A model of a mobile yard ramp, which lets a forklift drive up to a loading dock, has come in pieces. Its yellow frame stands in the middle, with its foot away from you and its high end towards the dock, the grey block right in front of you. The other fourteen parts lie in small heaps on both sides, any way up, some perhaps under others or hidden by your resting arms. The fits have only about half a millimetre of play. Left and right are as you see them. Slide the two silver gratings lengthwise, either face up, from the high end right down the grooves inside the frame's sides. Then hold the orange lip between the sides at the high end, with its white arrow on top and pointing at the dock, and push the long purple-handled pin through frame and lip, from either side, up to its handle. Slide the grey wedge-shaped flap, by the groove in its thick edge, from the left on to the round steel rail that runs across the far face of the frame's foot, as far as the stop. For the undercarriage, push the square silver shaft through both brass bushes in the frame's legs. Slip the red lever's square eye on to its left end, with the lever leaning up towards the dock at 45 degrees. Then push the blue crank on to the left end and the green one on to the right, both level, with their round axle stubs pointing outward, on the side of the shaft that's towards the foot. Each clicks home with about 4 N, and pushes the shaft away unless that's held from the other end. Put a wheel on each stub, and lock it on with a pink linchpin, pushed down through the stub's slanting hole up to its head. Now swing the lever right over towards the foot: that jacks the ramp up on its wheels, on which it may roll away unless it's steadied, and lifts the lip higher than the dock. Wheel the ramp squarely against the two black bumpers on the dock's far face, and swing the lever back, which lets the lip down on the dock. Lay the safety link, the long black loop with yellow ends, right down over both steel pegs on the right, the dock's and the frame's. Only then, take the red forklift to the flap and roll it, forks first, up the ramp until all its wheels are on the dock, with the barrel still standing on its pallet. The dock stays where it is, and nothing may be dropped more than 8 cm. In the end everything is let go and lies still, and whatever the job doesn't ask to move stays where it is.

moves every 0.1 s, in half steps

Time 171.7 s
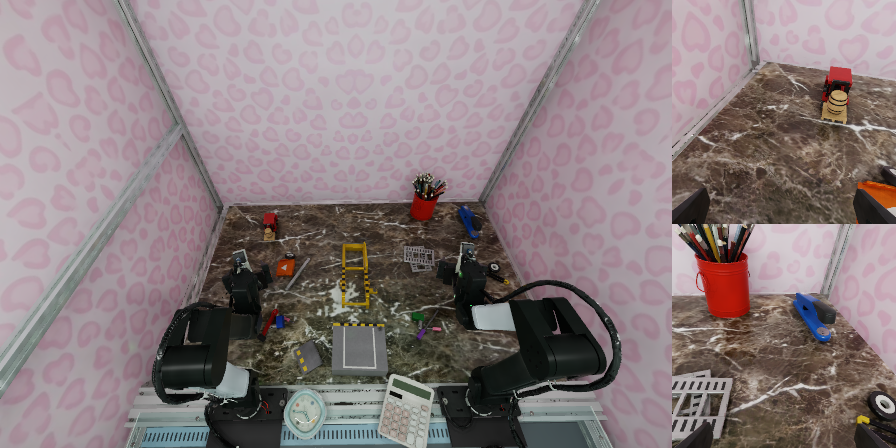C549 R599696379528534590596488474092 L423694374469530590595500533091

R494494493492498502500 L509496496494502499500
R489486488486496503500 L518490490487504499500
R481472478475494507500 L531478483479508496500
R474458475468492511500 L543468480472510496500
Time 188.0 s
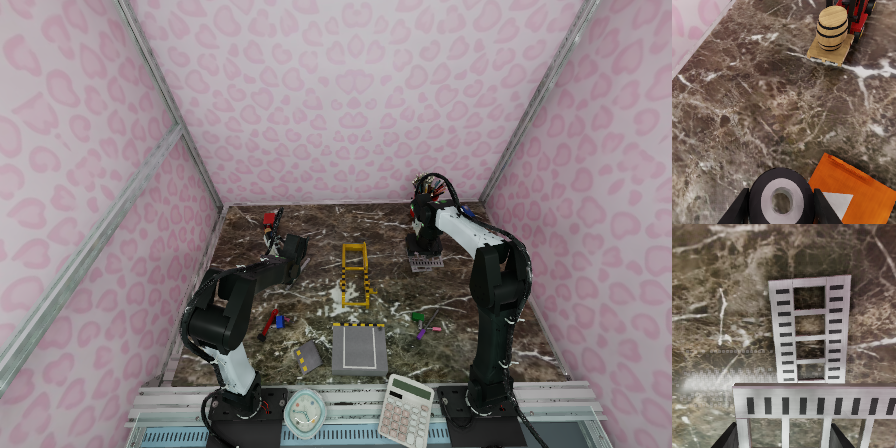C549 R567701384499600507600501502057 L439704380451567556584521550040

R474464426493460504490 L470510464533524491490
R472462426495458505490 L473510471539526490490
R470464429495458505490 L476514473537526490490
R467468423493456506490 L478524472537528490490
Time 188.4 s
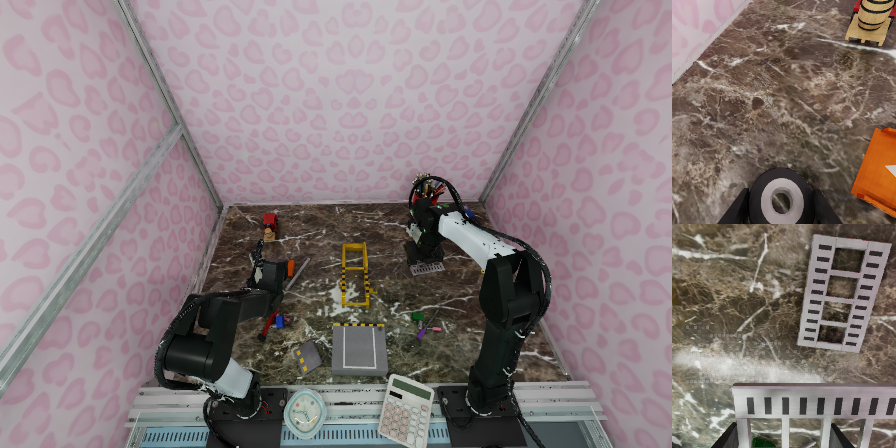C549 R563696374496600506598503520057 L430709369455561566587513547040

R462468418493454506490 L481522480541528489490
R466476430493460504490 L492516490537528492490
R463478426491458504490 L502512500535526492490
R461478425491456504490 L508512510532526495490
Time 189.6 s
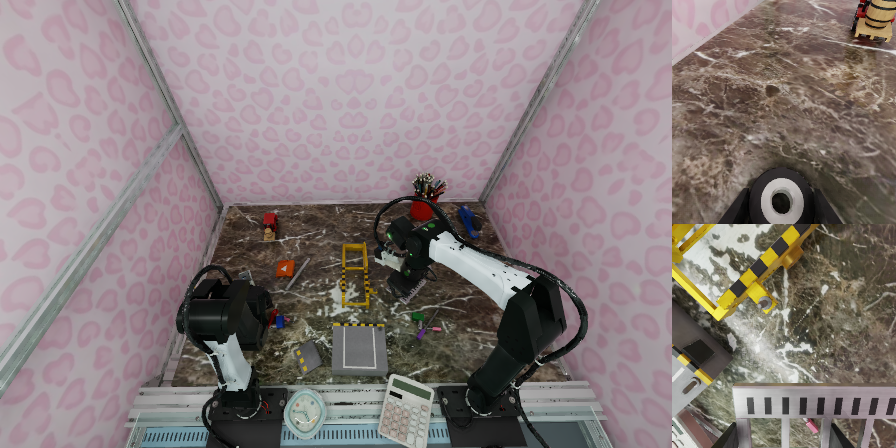C549 R544688347489599497569510572057 L424717365465547581592499540040

R449498435489460505490 L515506495502512500490
R459500443490466502490 L513504495502510500490
R450504439489462505490 L511504495500508498490
R446506440491460504490 L508504498
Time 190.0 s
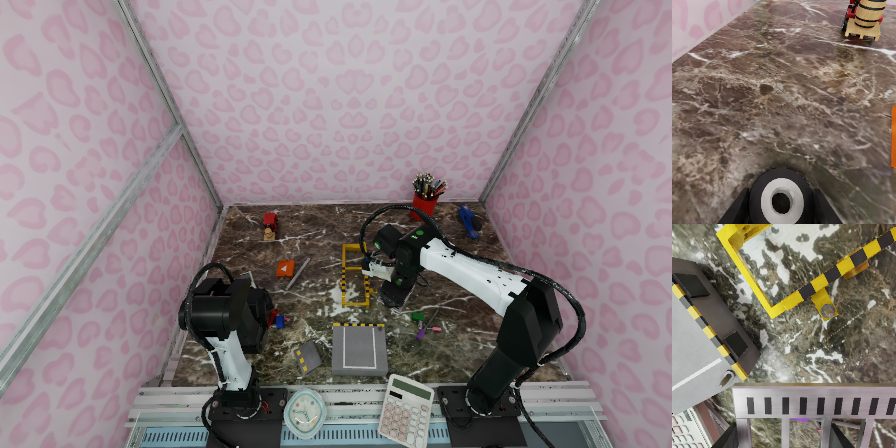C549 R536687339489599493555512583057 L425717365468545583593499537040

R454508447490466502490 L504504499
R445514444488462503490 L502504500
R440520450488462503490 L500504498
R444522457490466502490 L500504498
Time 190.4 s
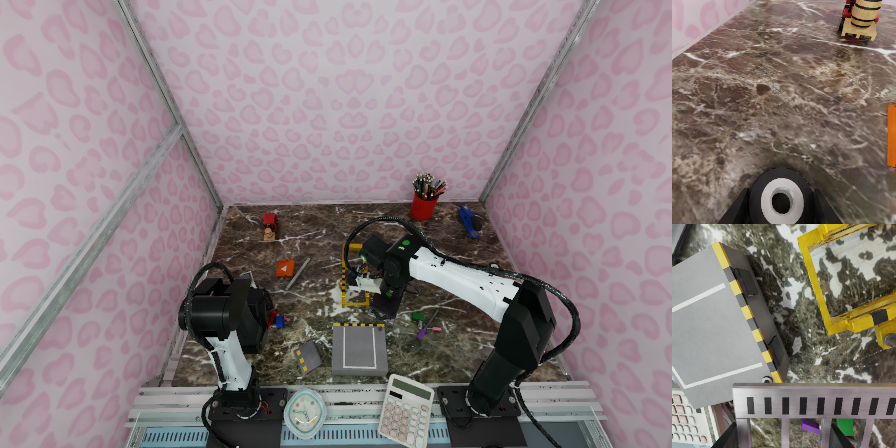C549 R528689331489599489538514592057 L425717365469546583593498536040

R432526462490464502490 L500504498
R430522472491468504490 L500504498
R427522477493468506490 L500504498
R447518483493476506490 L500504498
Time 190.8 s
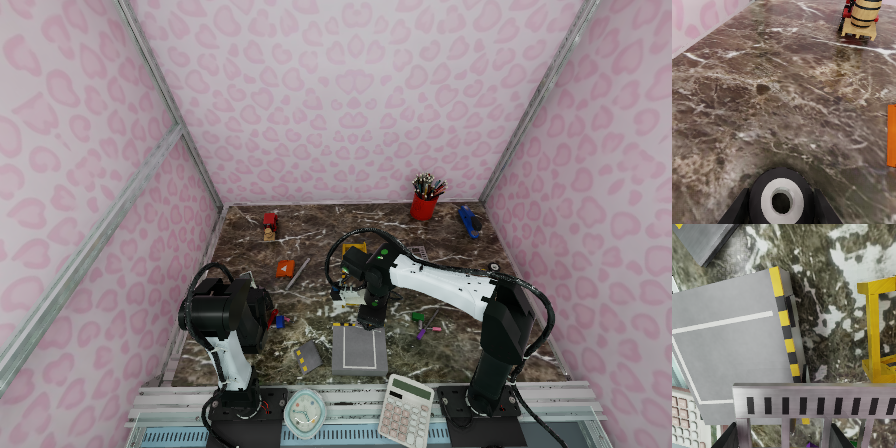C549 R518692327491598485522517596057 L425717365469546583593498536040

R457520489495480503490 L500504498
R462518496495484503490
R461522498495484503490 L500504498
R464522496492486502490
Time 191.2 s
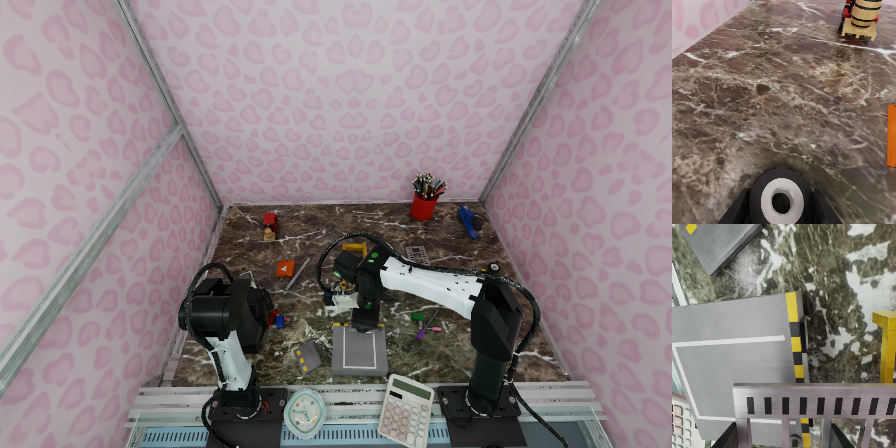C549 R514695326491598484515517597057 L425717365469546583593498536040

R469518497494488501490
R475514499494490501490
R480514502494492501490
R483516506494494501490
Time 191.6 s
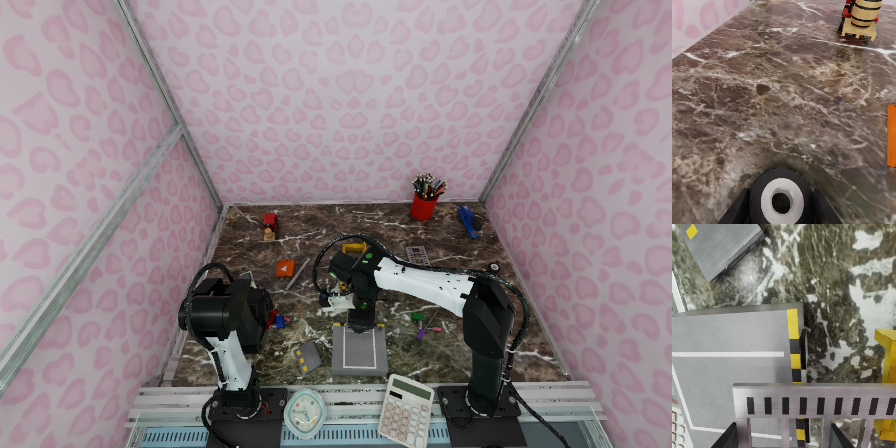C549 R512697327491598484512517598057 L425717365469546583593498536040

R484518510494494501490
R485516507494496501490
R486510503494496501490
R490506500494498501490
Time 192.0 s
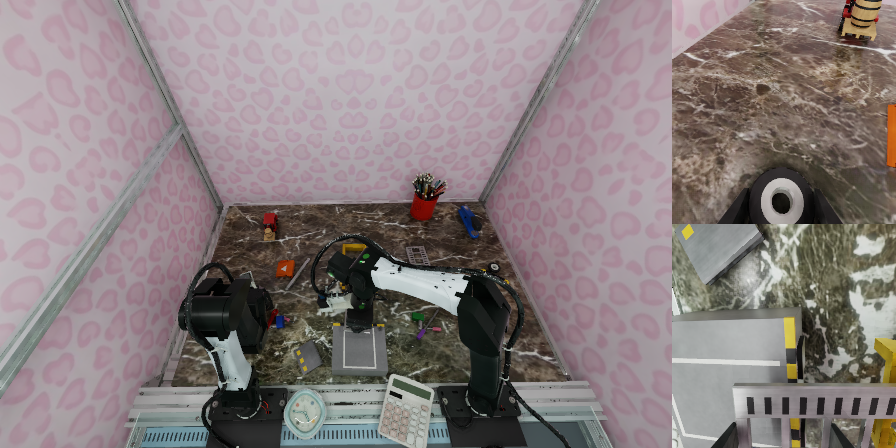C549 R511698328491598483510517598057 L425717365469546583593498536040

R490504500494498501490
R492506500494498501490
R492506500494498501490
R494506499
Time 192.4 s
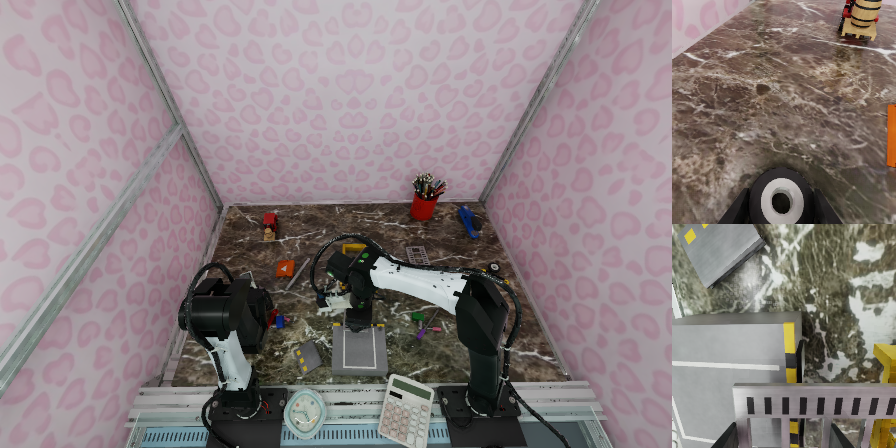C549 R510698328490598482509518598057 L425717365469546583593498536040

R498504498
hold
hold
hold
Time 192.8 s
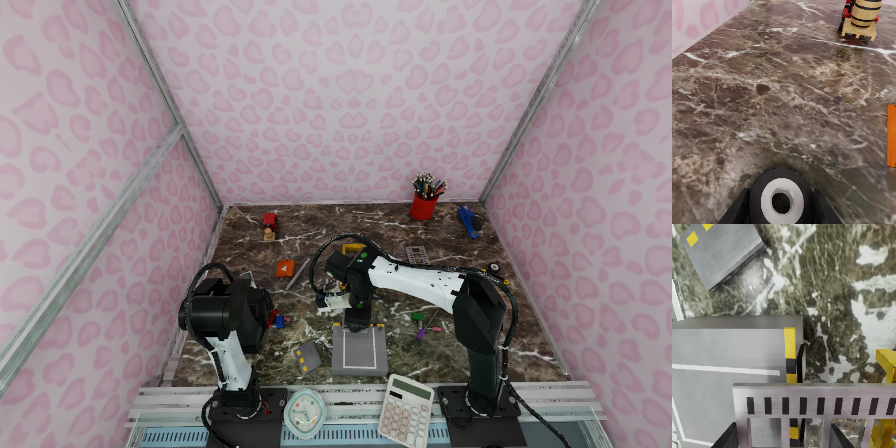C549 R510699328490598481509520598057 L425717365469546583593498536040

hold
hold
hold
hold
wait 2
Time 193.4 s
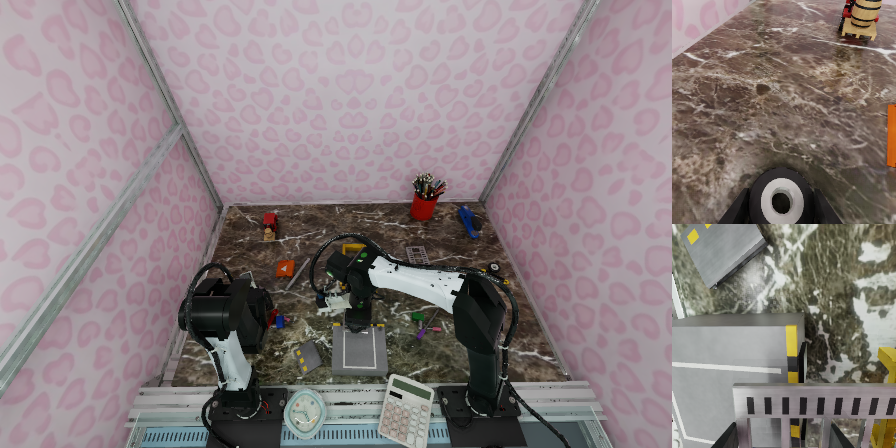C549 R510699328490598481509520598057 L425717365469546583593498536040

L500502498498500500515
L500502498498500500515
L500502498498500500512
hold
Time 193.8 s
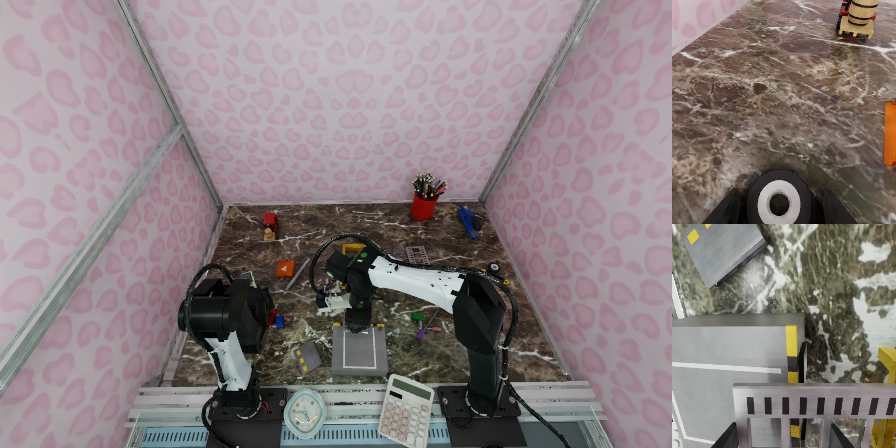C549 R510699328490598481509520598057 L426717365470546583594498535053

hold
hold
L501500496
L503496495
L504490491
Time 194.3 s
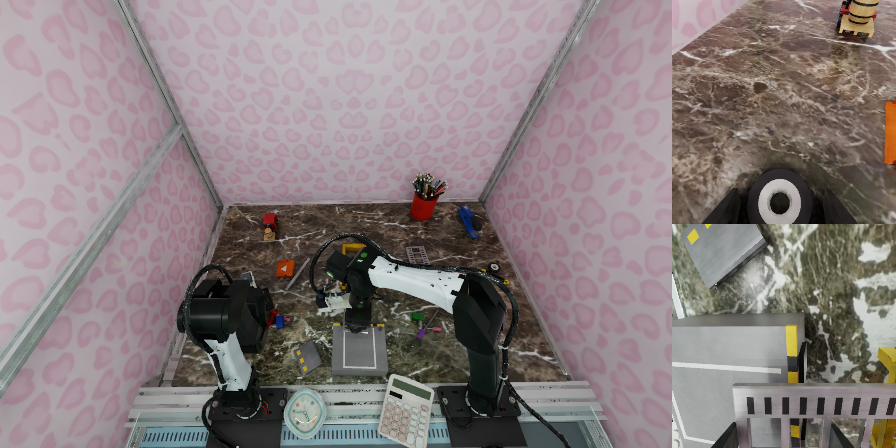C549 R510699328490598481509520598057 L426717365470547583594499535053

L506482489
L507472484
L509462486506500501500
L520452496508508500500
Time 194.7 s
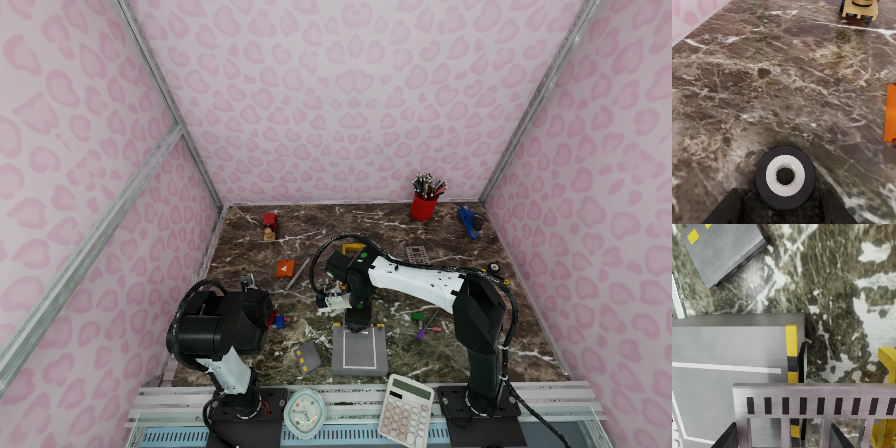C549 R510699328490598481509520598057 L427717360470552580594501535053

L528444508510512500500
L547442527508524500500
L564448539506536501500
L578452557504546501500
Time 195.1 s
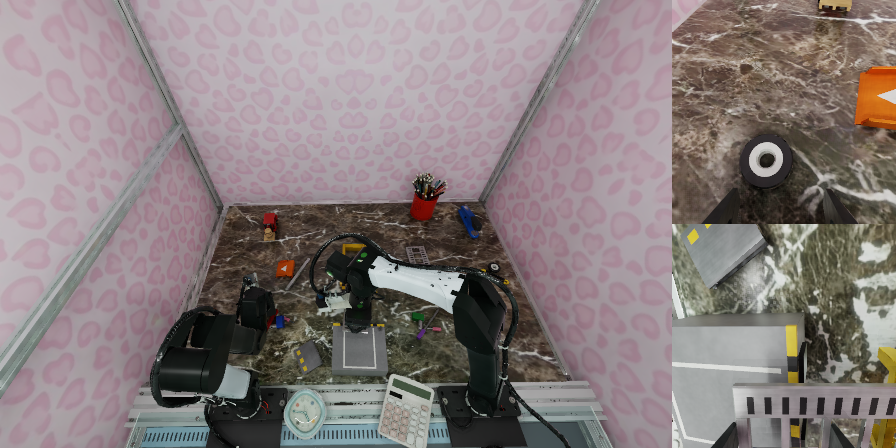C549 R510699328490598481509520598057 L432715359478557579597502526053

L586448567506552499500
L594444574506556499500
L596440573508558498500
L600440572508560498460
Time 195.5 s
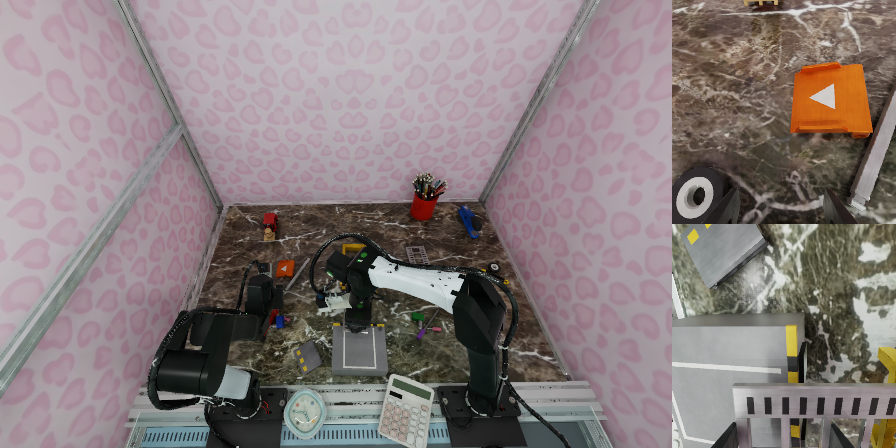C549 R510699328490598481509520598057 L442713366497564577600502502044

L601446568508560498460
L600452566506560499477
L600452566505560497500
L600448566507560496500
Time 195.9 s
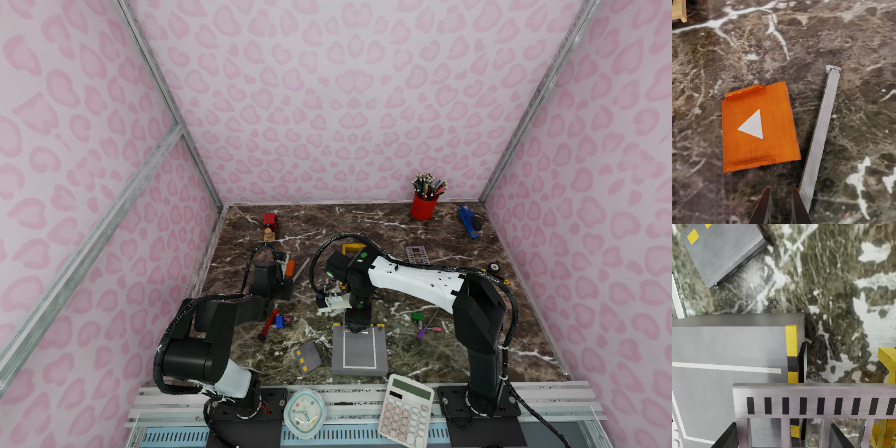C549 R510699328490598481509520598057 L454712372517570569597500477013

L602446566507562496500
L604448563507562494500
L603450561507562494500
L603450559507562494500
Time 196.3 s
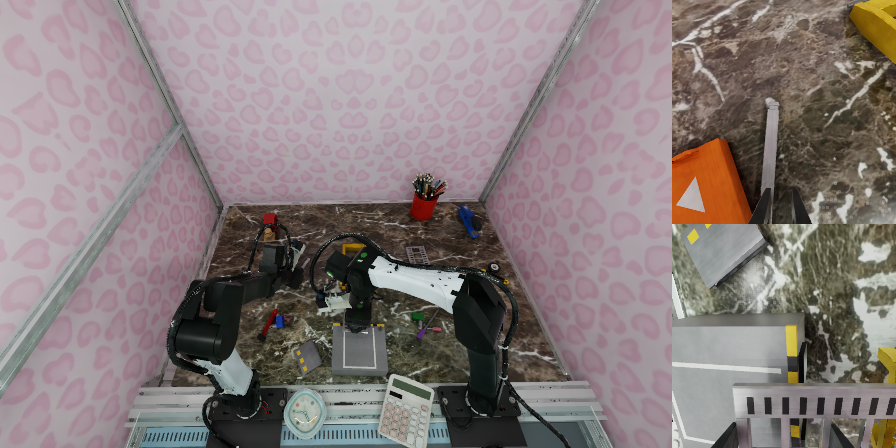C549 R510699328490598481509520598057 L466710380535575557588495453013

L605452557505562495500
L604452555505564493500
L604454553505562493500
L602458547502562491500
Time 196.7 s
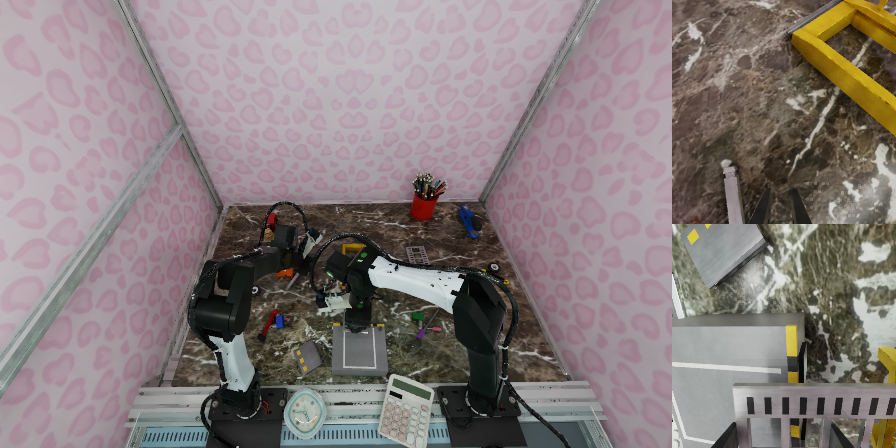C549 R510699328490598481509520598057 L478708387548578540573490432013

L604460543502562491500
L603460541502564491500
L598462538500562490500
L575466525504548491500
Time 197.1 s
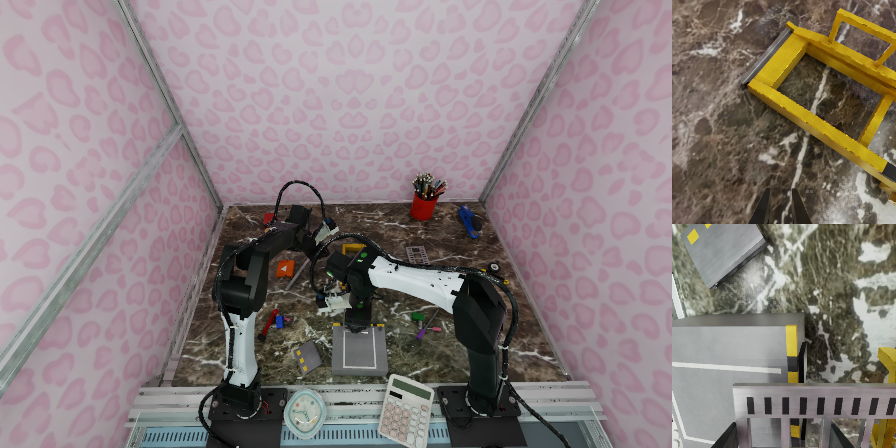C549 R510699328490598481509520598057 L490706394557579521553485416013

L569472518504544489500
L564476513502540489500
L567476524504538489500
L555476519508530488500
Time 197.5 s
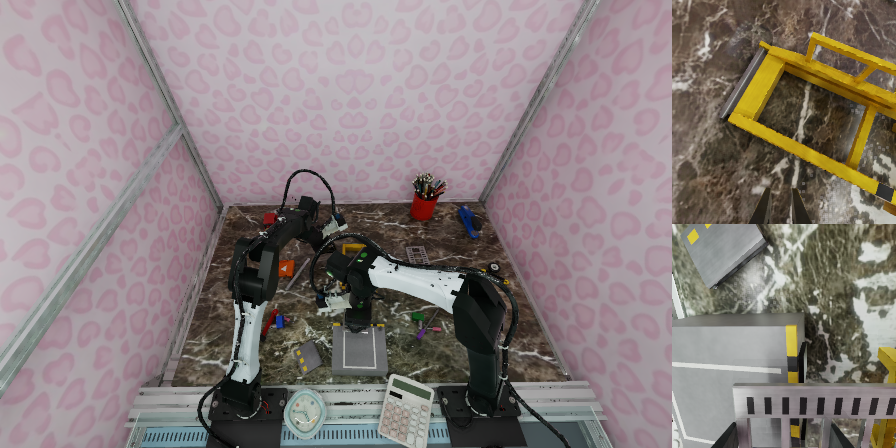C549 R510699328490598481509520598057 L496705397559580508539480410013

L549482510508526488500
L545486509508524488500
L547486520512522487500
L547488520512520487500
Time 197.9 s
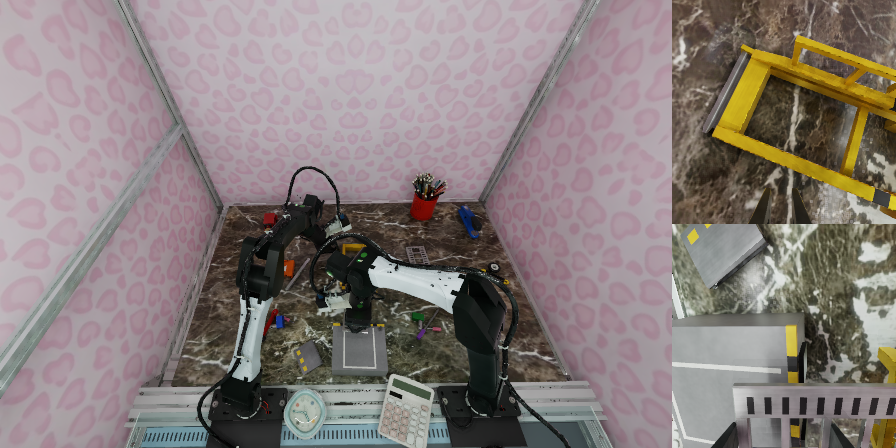C549 R510699328490598481509520598057 L499707396559580500532476408013

L542490515514516487500
L540490516514514487500
L538492516515512486500
L537494519515512486500
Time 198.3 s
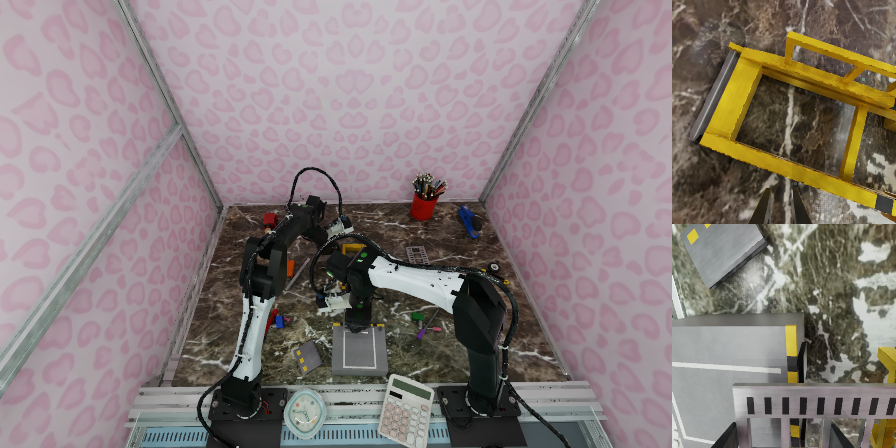C549 R510699328490598481509520598057 L500708395559581497530475408013

L535490521515510484500
L533484521517510484500
L534480523517508484500
L534478523517508486500
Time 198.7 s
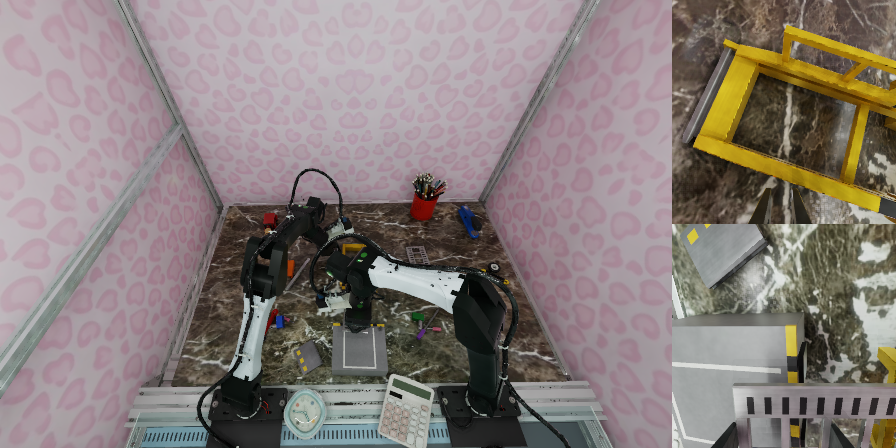C549 R510699328490598481509520598057 L500709395560580496528474408013

L532478524517508486500
L530480524517506486500
L523484522514504489500
L514490517511502494500
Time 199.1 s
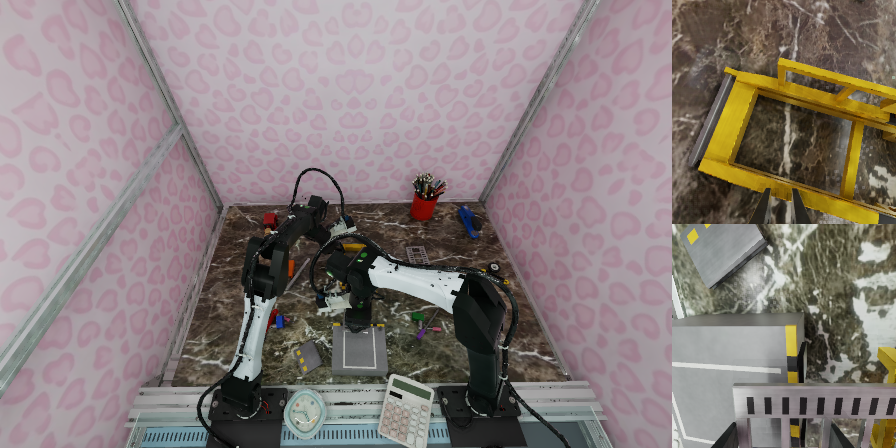C549 R510699328490598481509520598057 L504707397564577498525478406013

L507494513507500496500
L502496508
hold
hold
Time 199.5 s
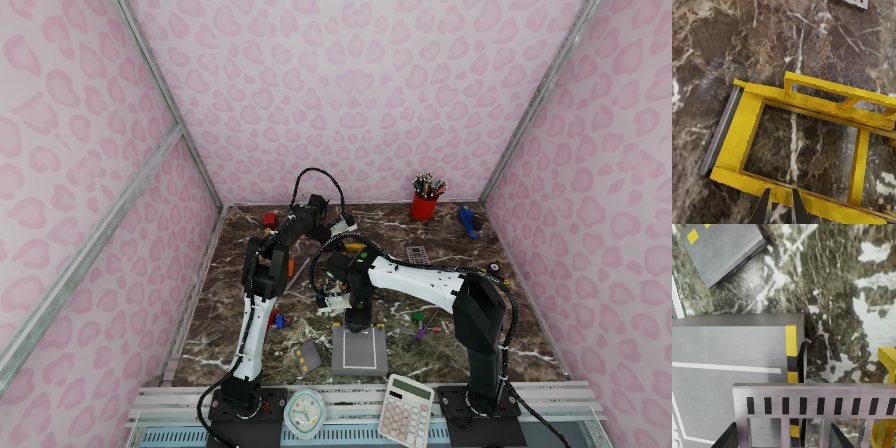C549 R510699328490598481509520598057 L504707398565576501524480405013

L497502497
L497502497
L497502497
L497502497
L497502497
L497502497
L497502497
L497502497
L499504496
L499504494
L501506496
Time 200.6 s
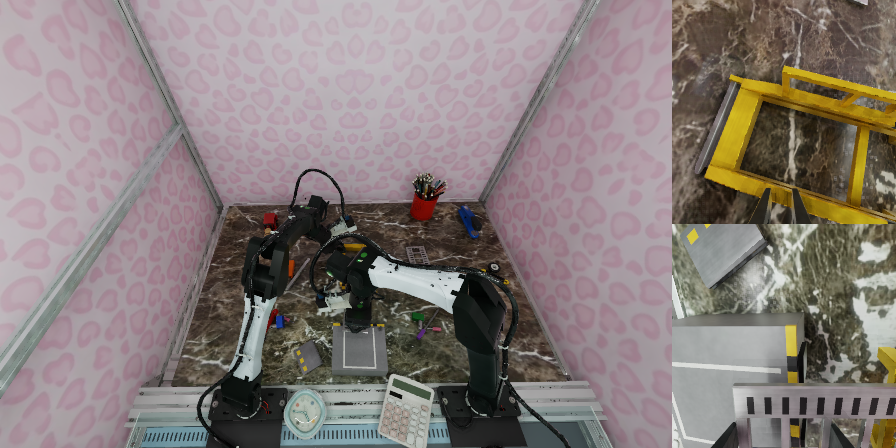C549 R510699328490598481509520598057 L504708397564576499524479405013

L503506495500502500500
L503506497
L504508499
L504508499
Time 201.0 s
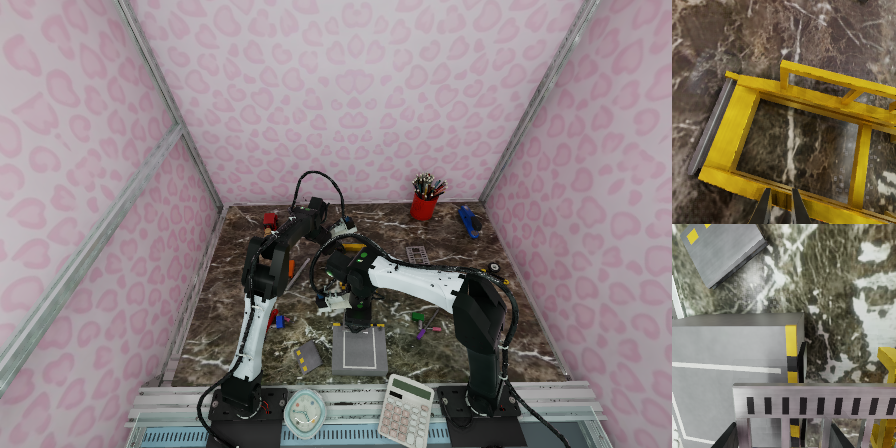C549 R510699328490598481509520598057 L504709397565576499524479405013

L503512495
L501518494
L500518492
L495520489
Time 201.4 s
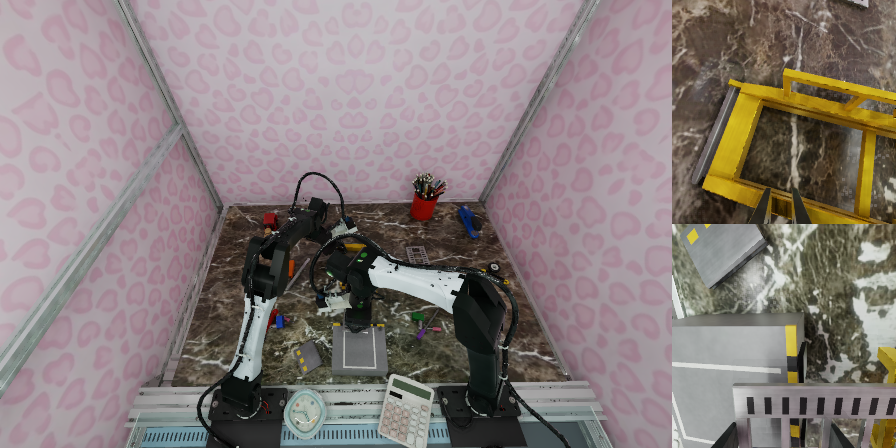C549 R510699328490598481509520598057 L505709398567574501523481405013

L495524487495500507500
L493524485495500507500
L493524485493500508500
L490524484494498510500
